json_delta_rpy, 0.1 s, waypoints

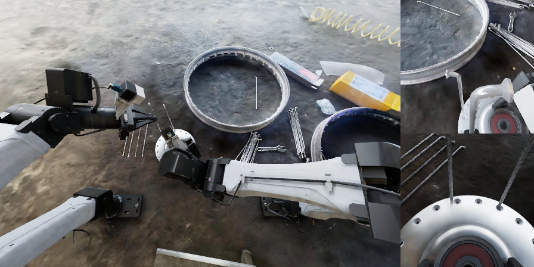R 190 91 84, 66 47 -59, 58 -81 0, 61. L 240 145 193, 26 -82 -51, -95 -32 3, 2. Camera 26 2 565, 41 0 -91, -1 -100 0

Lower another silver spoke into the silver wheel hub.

{"right": {"position": {"x": 0.7, "y": -4.2, "z": -8.8}, "rotation": {"roll": -1.3, "pitch": 0.8, "yaw": -0.9}, "grip": 0.54}, "left": {"position": {"x": 0.5, "y": -2.6, "z": 6.6}, "rotation": {"roll": -1.0, "pitch": -1.3, "yaw": -0.6}, "grip": 0.00}}
